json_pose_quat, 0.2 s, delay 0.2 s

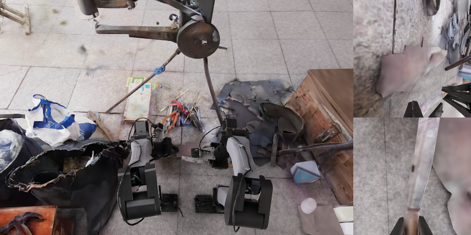R 159 -100 53, -2 27 -96, 100 1 -1, 17. L 208 48 64, 24 -73 -64, 7 -65 76, 0. Camera -154 39 933, 52 1 -86, 3 -100 0
{"right": {"position": [0.159, -0.100, 0.053], "rotation": [0.101, -0.697, -0.704, -0.092], "gripper": 0.017}, "left": {"position": [0.208, 0.048, 0.064], "rotation": [0.411, 0.903, 0.083, 0.097], "gripper": 0.000}}

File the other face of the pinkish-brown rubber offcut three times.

{"right": {"position": [0.166, -0.109, 0.070], "rotation": [0.075, -0.822, -0.558, -0.088], "gripper": 0.000}, "left": {"position": [0.212, 0.047, 0.056], "rotation": [0.410, 0.903, 0.076, 0.101]}}
